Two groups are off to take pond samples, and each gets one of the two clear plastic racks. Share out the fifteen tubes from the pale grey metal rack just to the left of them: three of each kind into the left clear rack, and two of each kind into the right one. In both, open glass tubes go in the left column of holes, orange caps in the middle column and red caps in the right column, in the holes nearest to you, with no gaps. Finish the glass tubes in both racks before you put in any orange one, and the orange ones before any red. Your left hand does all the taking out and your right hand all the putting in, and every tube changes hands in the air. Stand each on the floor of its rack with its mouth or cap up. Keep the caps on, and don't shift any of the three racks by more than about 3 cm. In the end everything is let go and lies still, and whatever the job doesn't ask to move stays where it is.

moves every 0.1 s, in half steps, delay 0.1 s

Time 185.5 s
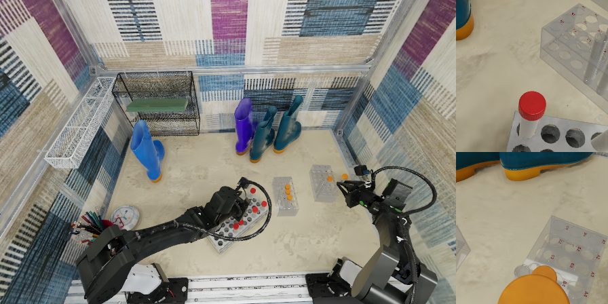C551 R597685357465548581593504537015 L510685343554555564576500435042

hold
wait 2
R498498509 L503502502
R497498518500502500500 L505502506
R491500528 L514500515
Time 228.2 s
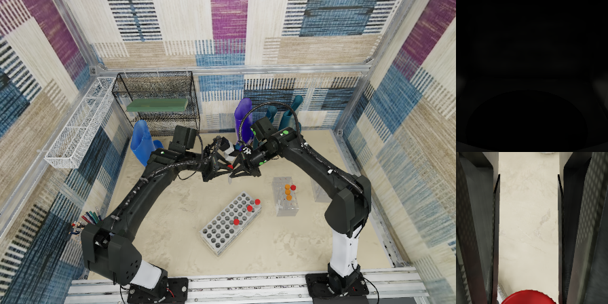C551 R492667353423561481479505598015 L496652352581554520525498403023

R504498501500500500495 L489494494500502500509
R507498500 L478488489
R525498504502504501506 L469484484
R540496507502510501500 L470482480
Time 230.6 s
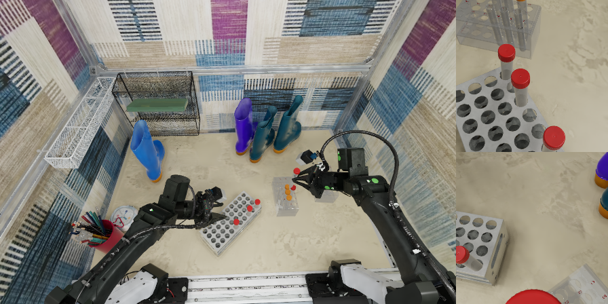C551 R549665349434561544558504581015 L490673322580555522528498404042

R563522493502528501500 L504534475
R547538498504522501500 L502530481
R530550503506514499500 L504526488505498496500
R525554504506512499500 L502526487
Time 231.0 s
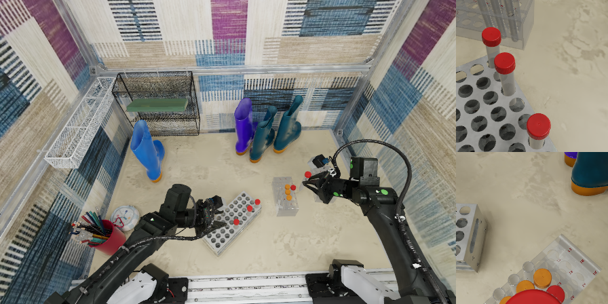C551 R558670347440561552569505572015 L490679318580556523528498404042

R518544506508508499500 L503522490
R513530510511506498500 L502512494
R510526510511504498500 L504510495
R510522510510504500500 L502510494
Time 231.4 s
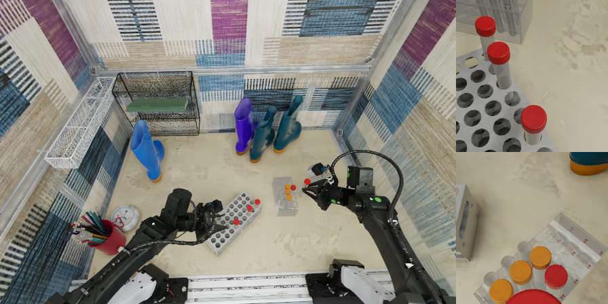C551 R559679347442562553571507570015 L490682317580555523529499404042

R508518509508504499500 L503510492
R510514507508504499500 L502508494
R508512506506502499500 L502508494
R508514503506502499500 L502508494
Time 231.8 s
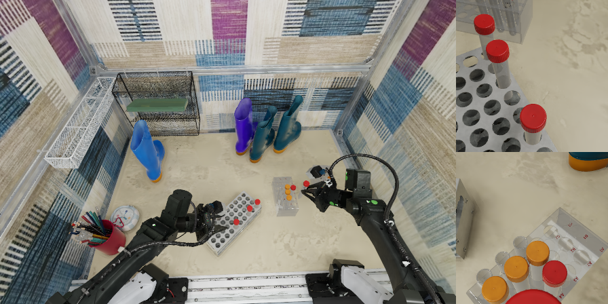C551 R560683347442561554571506570015 L491683317580555523529499404042

R506516502 L500510493
R507520500 L500512493498500499500
R506512502 L500510493
R506506502 L502508494
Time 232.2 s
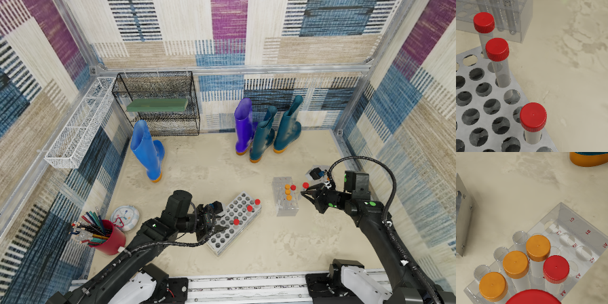C551 R560685347442562553571506570015 L490683317580555523529499404042

R506500505 L502508494
R506502502 L502508494
R506502502 L502508494
R506502502 L502508494
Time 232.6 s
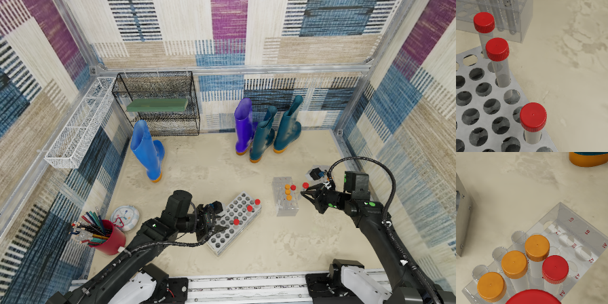C551 R560686347442561554571506570015 L491683317580555523529499404042

R504500501 L502506494
R503496502
R502496501
hold
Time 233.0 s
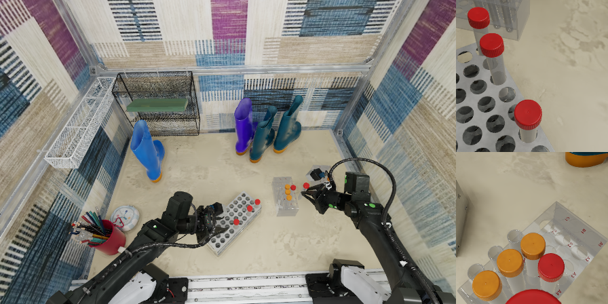C551 R561686347443560555572504569015 L491685316580555523529498404042

hold
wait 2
R494500505500500500500 L502500501
R488498513500502500500 L506500505503498500500
R480500520 L516500509
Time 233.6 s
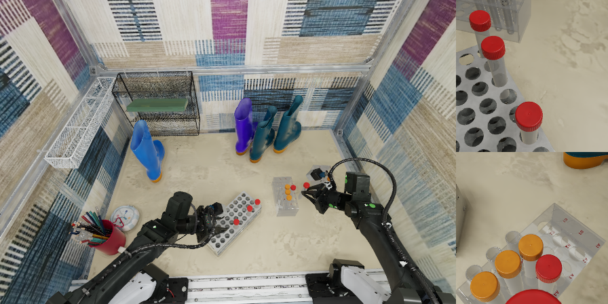C551 R561685348443560556572504569015 L491684316580555523529499404042

R472502524 L525500514
R479504521497502500500 L534506518
R490502517 L540506523
R498504513 L542506524
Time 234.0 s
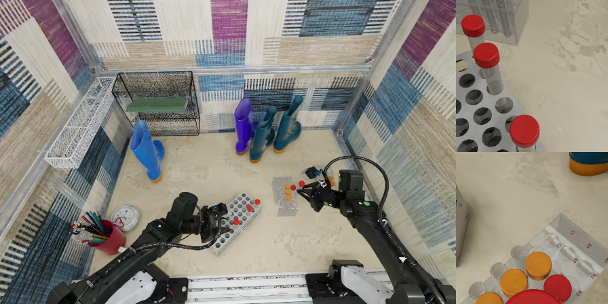C551 R557686350442560555571504570015 L495686316580555522528498404042

R498504509 L538506526504496495500
R497512508 L533506525505496496500
R496520505 L526508522505496496500
R498518503 L518506516
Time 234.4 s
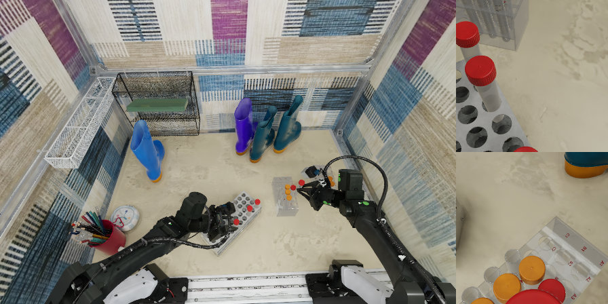C551 R557686351443559556572503570015 L500689318580555522528498404042

R498518503 L512508511
R498518506 L508512509
R496518505 L507512508
R496518505 L504512505
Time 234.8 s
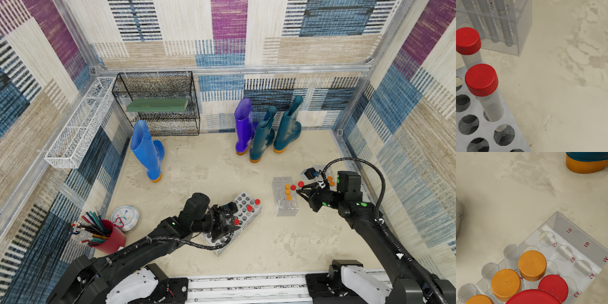C551 R557689351443560556572503570015 L502690319580554524529500404042

R496516505 L504508505
R498516503 L502508504
R498516503 L502510504
R496516502 L500510503497500500500
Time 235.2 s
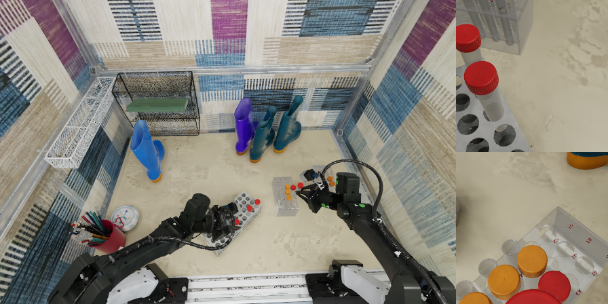C551 R557691351443560556572503570015 L502691320581554524529500404042

R498512503 L500508503
R498508503 L500506503
R498506503 L502504501
R498504503 L502504501
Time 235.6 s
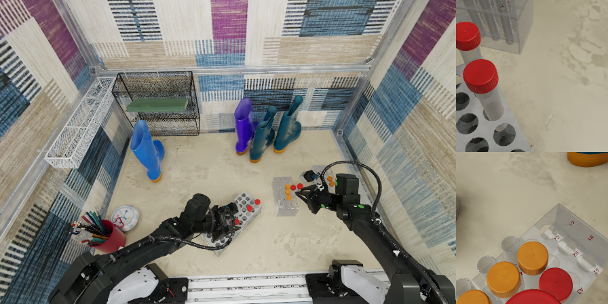C551 R557692351443559556572503570015 L502691320581554524529500404042

R498504503
R496506502
R498504503
hold
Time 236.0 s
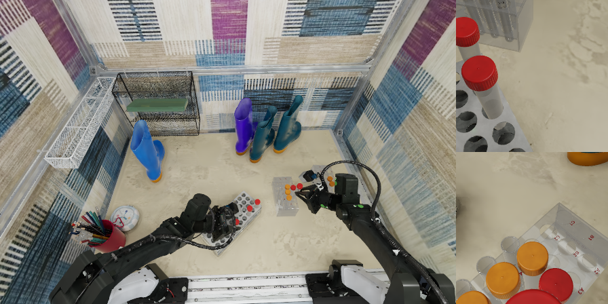C551 R557693351443560556572504570015 L503692320580555524529499404042

hold
hold
hold
hold
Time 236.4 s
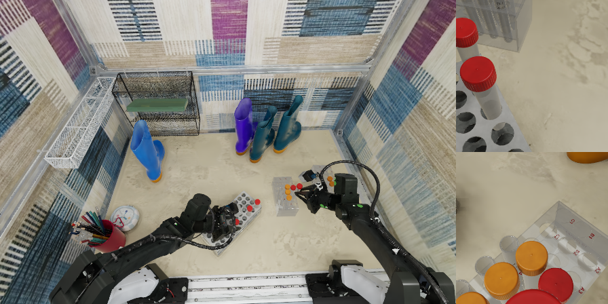C551 R557693351443560556572504569015 L503692320580555523529499404042

R499506504 L500498500500500500474
R498516506504500498500 L500498500500500500474
R498536506505500494500 L500498500500500500486
R498554503504500491500
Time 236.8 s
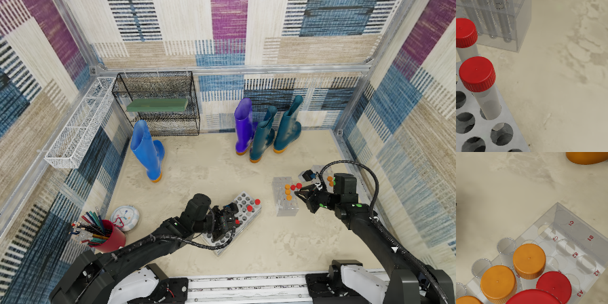C551 R557694352443560556572503569015 L503692319581555523529499404020

R499558504504502491500 L500492500
R501552506506502492500 L500486500
R501530506506500495500 L500474500499500502506
R502516507505500496500 L500462500
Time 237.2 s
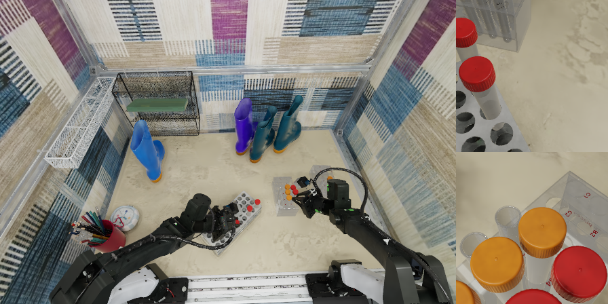C551 R556704351446563555572502569015 L503692319580555523529498404020

R501502506507500498514 L500444500
R500502503504500498512 L498436499
R501504496501498498508 L497430498
R503506490 L497428498
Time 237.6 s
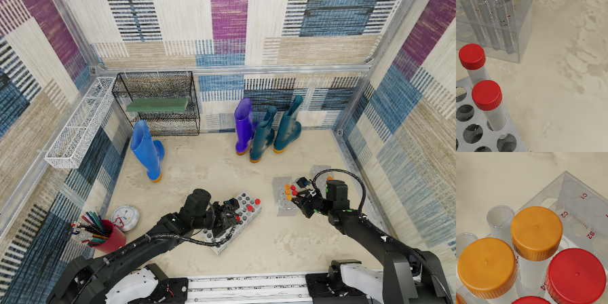C551 R556705352446562557572500569027 L503684320581555523529498404020

R514496475497498498500 L498426496
R522486461496498499500 L496428495
R520458457496494499500 L498430493
R513438457493490502500 L495432494
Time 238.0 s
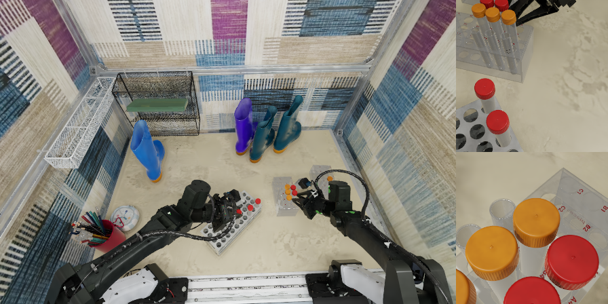C551 R558703350447562558573499568027 L504672321581553524529499404020

R486426472492480504500 L494444495496500505500
R466422482494472505500 L490454500496500505500
R452428484492468507500 L490464503496500505500
R456450482491472506500 L493478502495502506500
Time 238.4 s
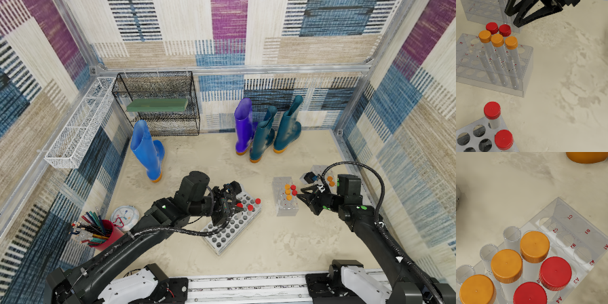C551 R558690349444562556569498572027 L505661321582553523528499404020

R453448482492472507509 L491480508498502506500
R451444485492470507509 L490478517
R444430490494466508505 L489472522
R454440491497470508500 L490476517
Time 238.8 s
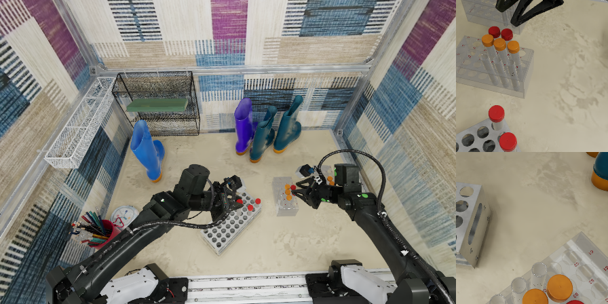C551 R551681349437561547560501580035 L504657323581554522528498404020

R451442488497470508500 L490480517
R447444487495468506500 L487484523500504503500
R438432493497462508500 L487484533
R450442493497468508500 L488486526
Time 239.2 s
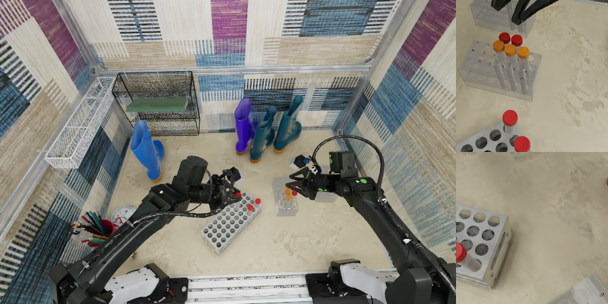C551 R543671351430560538549502587035 L503654328581554523528498404020

R442456491498462509500 L488490529502506501500
R430470490496456509500 L485490536503506500500
R434478490496460509500 L487492538
R430484492497456510500 L486494542502506501500
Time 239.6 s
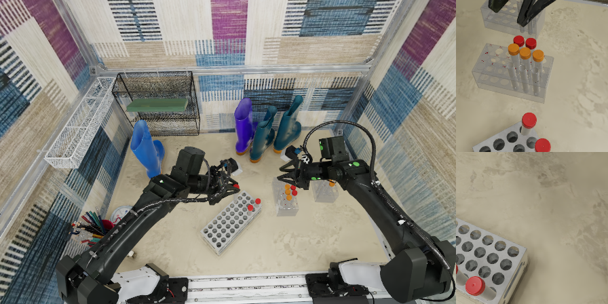C551 R533664353423558526533503594035 L501653334581554523528498404020

R424488490499452512500 L483494545500508500500
R412488494498446513500 L480494555501508498500
R415490493498446513500 L480498553500506500500
R441490485496458512500 L487498530502508501500
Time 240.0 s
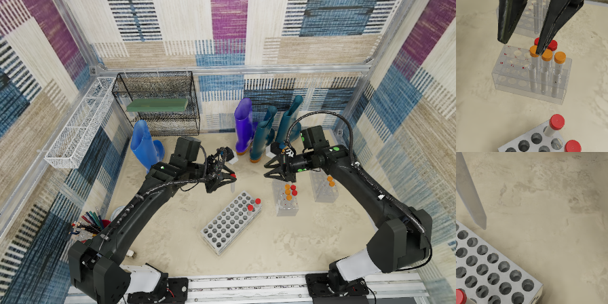C551 R521664355417556508512504599035 L499653344581554522528498404020

R453488482496464512500 L491496518502508501500
R462488481494468511500 L492494511501506498500
R461488485496468509500 L492496514
R466492485494472508500 L492498514
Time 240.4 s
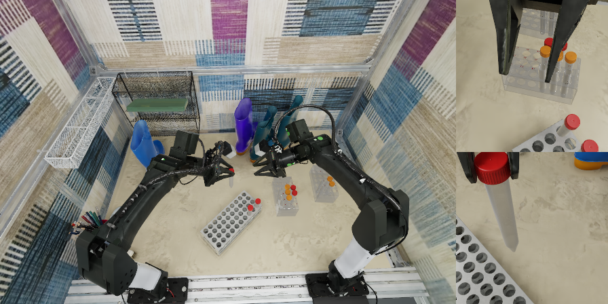C551 R512663356416554494496503600035 L498652348582554521526498404020

R473494482492476507500 L493498512
R486492479492482507500 L494498505
R487492480492486507500 L493496502
R488492483492488507500 L493496502
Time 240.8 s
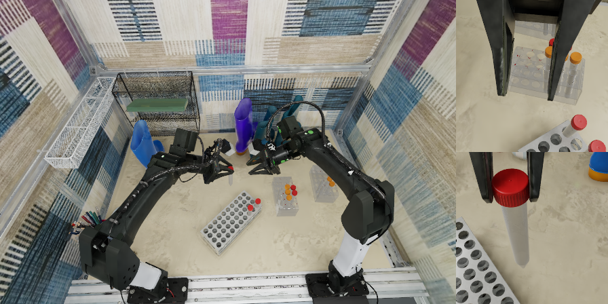C551 R508663357416553487487503599035 L497652350582553521526498403020

R484492488492486507500 L494496505
R482492491492486507500 L494498505
R484494491492488507500 L494500505
R491494486492490507500 L495500504
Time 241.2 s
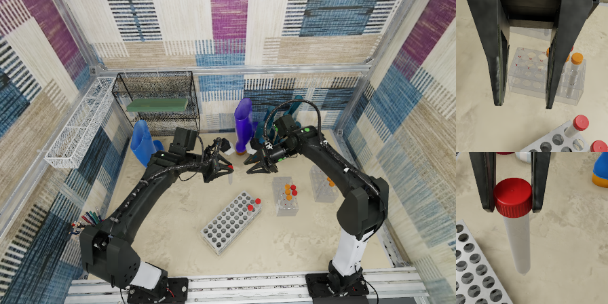C551 R505663358416552484483502598035 L497652351582553521526498403020

R495494484492492507500 L494500501
R496492485492492507500 L496498499
R498492486492494507500 L496498499
R498492486491494506500 L496498499
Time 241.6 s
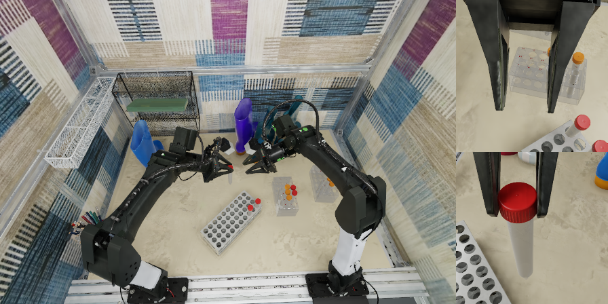C551 R505663357416552483481502598035 L497652352582553521526498403020

R498494486491494506500 L496498499
R498494489494496505500
R499496492495496504500
R499498494
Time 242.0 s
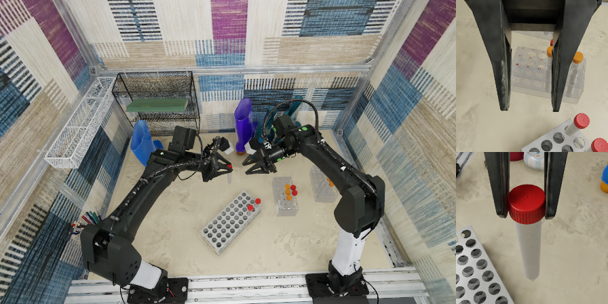C551 R504663356416550480479504598035 L496652352582553520525498403020

hold
hold
hold
hold
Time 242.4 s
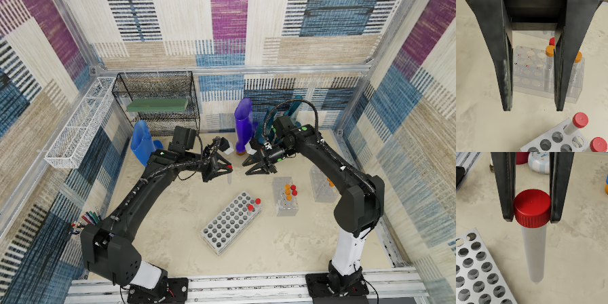C551 R504662355415549479478505597035 L496652351582554520525498403020

hold
R499508502503502490500
R496518502503504482500
R471524498507504475500
R446532495506504469500
R436528494505506474500
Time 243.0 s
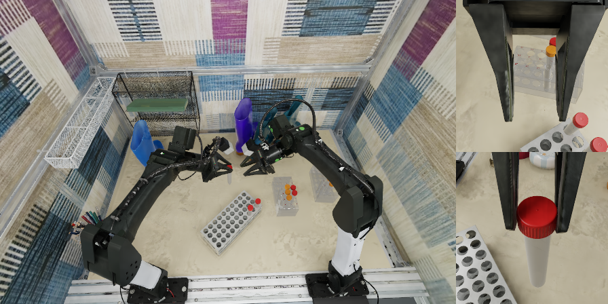C551 R501663354418553478477504597035 L496652351582554520525498403020

R437522497503508480500
R462518507502510487500
R479512514504510491500
R494508518503510492500
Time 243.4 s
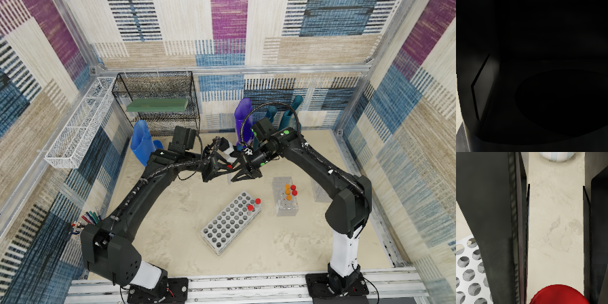C551 R492665350423559476475506597035 L496652351582554520525498403020

R500506517505508494500
R500506517504508495500
R500506513504508495500
R500506513504506495500
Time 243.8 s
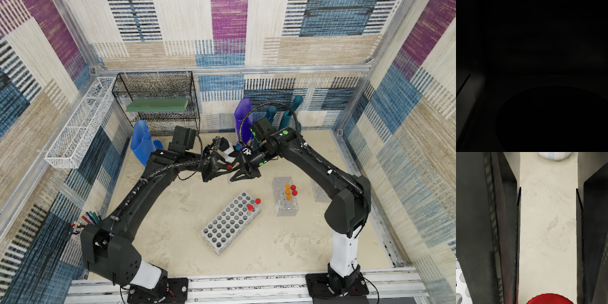C551 R491666351423560477476506597035 L496652351582554520525498403020

R500508513504506495500
R500506510504504495492
R500504507502504497492
R499502504501502498478
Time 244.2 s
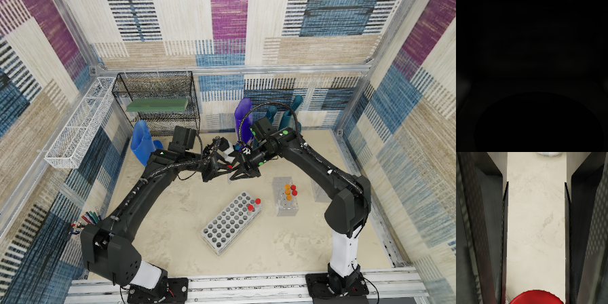C551 R491666352424561480478505598030 L496652351582554520525498403020

R500502503500502500482
R500500500500500500490 L501500498502500501514
L501500498500500500514
R506500499 L490496493499502502509
